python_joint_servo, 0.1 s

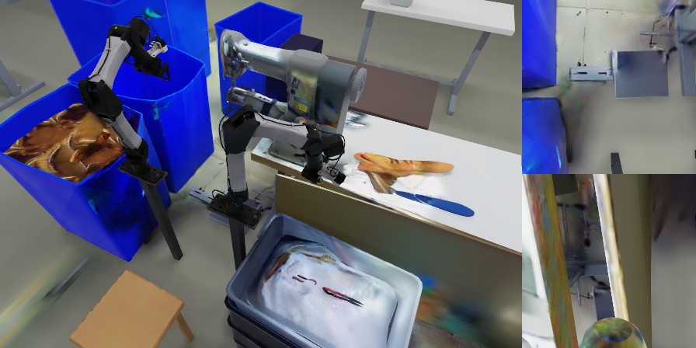R joints -53 89 65 -52 -7 44, 213 -472 95, 25 -10 -96, -96 9 -25, 28. L joints 11 76 99 -85 8 11, 271 267 306, 47 -3 -88, -2 -100 2, 92. Camera -596 -645 1021, 59 30 -75, 45 -89 0
right.servo_j([-0.929, 1.560, 1.143, -0.915, -0.125, 0.761])
right.gripper.move(0.028)
left.servo_j([0.201, 1.327, 1.733, -1.487, 0.131, 0.189])
left.gripper.move(0.092)

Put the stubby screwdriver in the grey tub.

right.servo_j([-1.064, 1.579, 1.216, -0.974, -0.168, 0.608])
right.gripper.move(0.022)
